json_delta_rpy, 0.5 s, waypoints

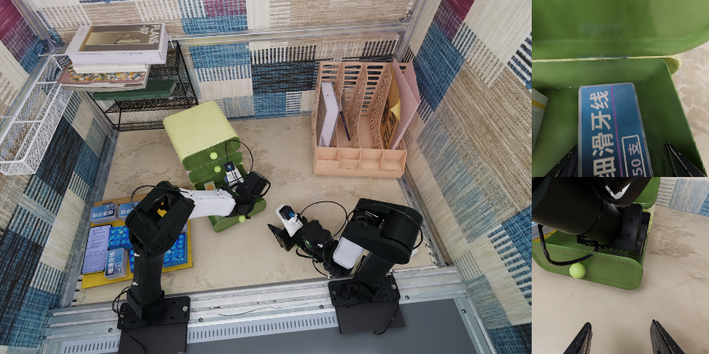R 224 -74 67, 73 60 -33, 64 -77 0, 50. L 385 44 34, 74 12 -66, 27 -96 12, 70. Camera -150 -21 901, 55 -3 -84, -10 -100 -2

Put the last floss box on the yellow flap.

{"right": {"position": {"x": -0.1, "y": -0.1, "z": 0.0}}, "left": {"position": {"x": -1.6, "y": 6.5, "z": -5.5}, "rotation": {"roll": 1.4, "pitch": -0.1, "yaw": 1.0}, "grip": 0.70}}
